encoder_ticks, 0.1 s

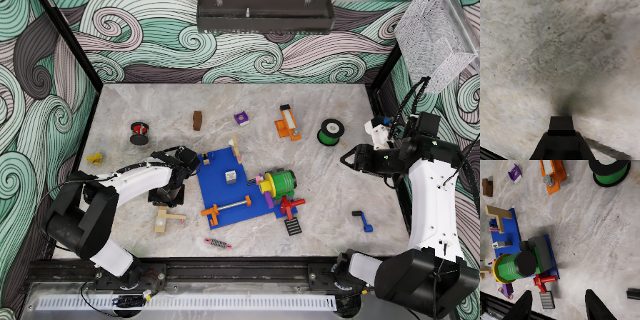R joints -19 73 69 -69 -31 -8, 270 -307 221, 42 41 -81, 0 -89 -45, 50. L joints -29 95 52 -56 -17 -33, 220 237 38, 2 34 -94, 3 -94 -34, 24. Camera -90 0 890, 48 -1 -88, 0 -100 1
1829,2884,2839,1261,1690,1954,50,1721,3134,2635,1413,1849,1678,24

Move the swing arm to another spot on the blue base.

1829,2884,2839,1261,1690,1954,49,1722,3126,2647,1384,1850,1679,0
